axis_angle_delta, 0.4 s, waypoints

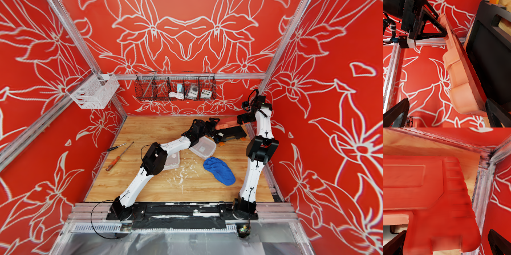R 539 -447 156, 46 2 -89, 20 -98 9, 96. L 491 -229 164, 59 -79 -15, -9 12 -99, 96. Camera -61 -56 790, 65 0 -76, 0 -100 -1

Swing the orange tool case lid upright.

right position: -1.2 1.4 1.2; rotation: 0.85 -0.45 0.27 5.9; gripper: 9.6
left position: 0.2 0.1 0.0; rotation: -0.44 -0.86 0.27 0.7
